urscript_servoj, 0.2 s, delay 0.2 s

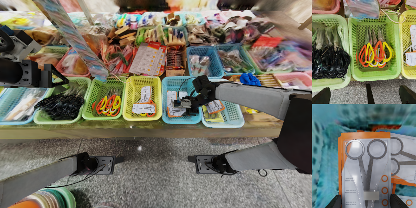R joints 13 99 55 -39 -25 -80, 283 -170 50, 1 44 -90, 100 8 5, 63. L joints 13 78 99 -85 7 12, 277 353 328, 47 -2 -88, -2 -100 2, 92. Camera 54 -11 575, 46 0 -89, -1 -100 -1
servoj([0.2299, 1.7297, 0.9640, -0.6806, -0.4358, -1.4035]) # right
rq_move(80) # right
servoj([0.2297, 1.3567, 1.7341, -1.4775, 0.1252, 0.2110]) # left
rq_move(0) # left

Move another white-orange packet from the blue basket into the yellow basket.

servoj([0.2247, 1.6730, 0.9474, -0.6827, -0.4466, -1.4074]) # right
rq_move(100) # right
